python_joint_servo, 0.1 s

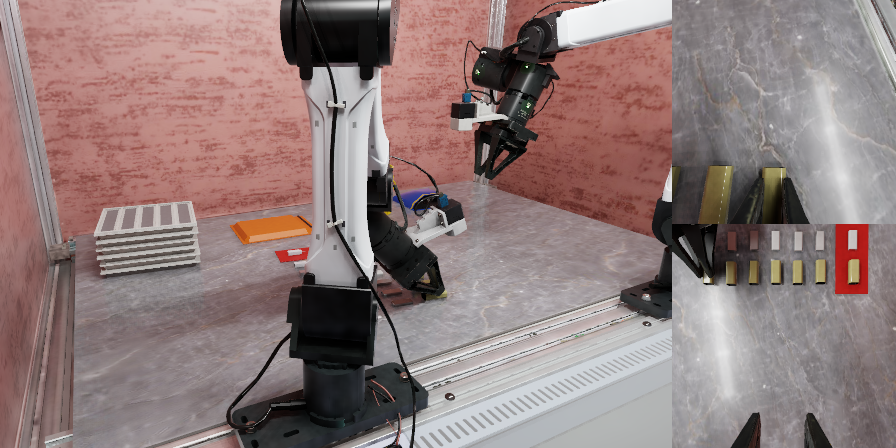R joints 19 89 78 -67 -23 -60, 278 -141 170, 6 41 -91, 99 -16 -1, 31. L joints -36 92 33 -6 39 53, 174 42 22, -11 -70 -71, -99 15 0, 15. Camera -370 485 360, 85 -42 -32, -44 -90 0
right.servo_j([0.325, 1.558, 1.359, -1.171, -0.397, -1.050])
right.gripper.move(0.031)
left.servo_j([-0.621, 1.604, 0.579, -0.097, 0.674, 0.919])
left.gripper.move(0.015)

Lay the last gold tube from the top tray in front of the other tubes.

right.servo_j([0.325, 1.557, 1.359, -1.171, -0.397, -1.050])
right.gripper.move(0.032)
left.servo_j([-0.618, 1.591, 0.581, -0.112, 0.675, 0.922])
left.gripper.move(0.032)
